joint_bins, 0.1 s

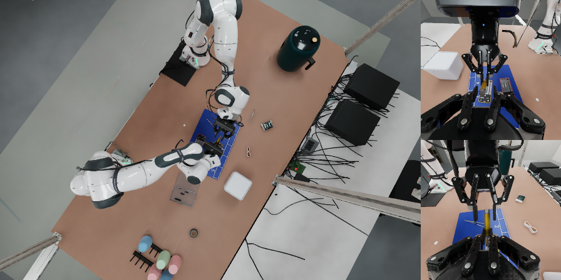R joints 11 22 31 -114 56 151 -99, 477 -6 194, -2 70 -71, 100 2 0, 14. L joints 6 20 -50 -122 -54 158 96, 470 32 219, 2 -71 -71, -100 -4 0, 44. Camera 513 -136 1423, -7 10 -99, 84 54 0

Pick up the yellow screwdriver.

128 128 128 128 128 128 128 0 127 129 128 128 128 129 128 125
